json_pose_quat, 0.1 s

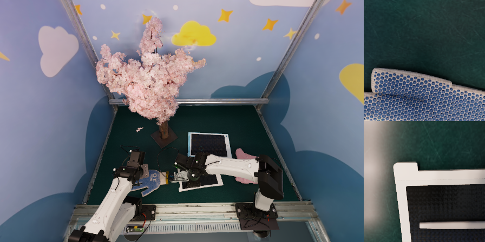R 128 32 78, 1 13 -99, 100 7 1, 42. L 186 296 71, 40 7 -91, 19 -98 1, 15. Camera -127 86 892, 63 -2 -78, -2 -100 1
{"right": {"position": [0.128, 0.032, 0.078], "rotation": [0.043, -0.681, -0.729, -0.050], "gripper": 0.042}, "left": {"position": [0.186, 0.296, 0.071], "rotation": [0.015, -0.974, -0.092, -0.207], "gripper": 0.015}}

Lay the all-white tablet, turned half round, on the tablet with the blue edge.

{"right": {"position": [0.121, 0.036, 0.069], "rotation": [0.008, -0.681, -0.733, -0.012]}, "left": {"position": [0.194, 0.315, 0.079], "rotation": [0.022, -0.967, -0.080, -0.240], "gripper": 0.016}}
